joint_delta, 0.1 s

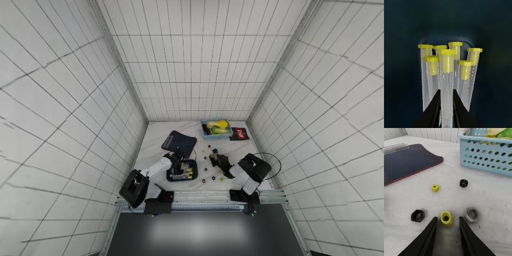R joints 42 101 17 53 8 5, 307 -107 18, 77 39 -50, 45 -89 0, 39. L joints -32 75 39 -45 12 51, 172 152 46, 2 -27 -96, -99 -10 1, 18. Camera -126 69 923, 64 0 -76, -1 -100 0

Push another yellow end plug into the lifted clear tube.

R498514512508492491499 L500500500500500500487
